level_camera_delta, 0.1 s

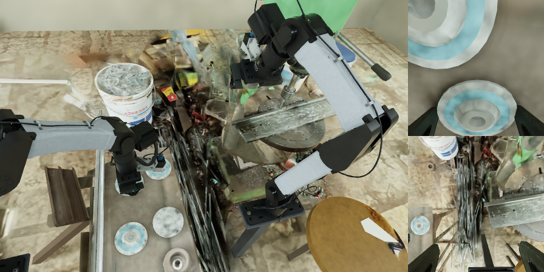R 182 427 576, -14 89 43, 96 0 30, 92. L -148 726 401, 3 100 1, 35 0 -94, 89. Camera 739, 10 76 65, 99 -13 0

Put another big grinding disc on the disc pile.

R478527488498490497500 L497477493500500500489
